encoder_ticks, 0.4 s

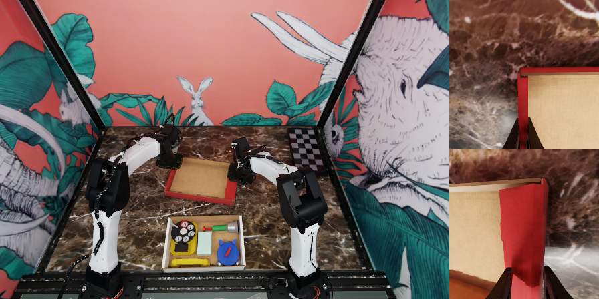R joints 24 112 80 -39 -7 35, 390 -110 45, 22 24 -94, -15 -95 -28, 31. L joints -18 127 103 -51 -3 -9, 464 158 39, 25 -4 -97, -16 -99 0, 9. Camera -126 -58 870, 64 -1 -77, -1 -100 0
2320,3327,2962,1600,1963,2451,31,1838,3492,3215,1470,2015,1949,9

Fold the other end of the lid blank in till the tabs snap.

2377,3421,3081,1452,2122,2490,22,1839,3493,3213,1469,2024,1947,0
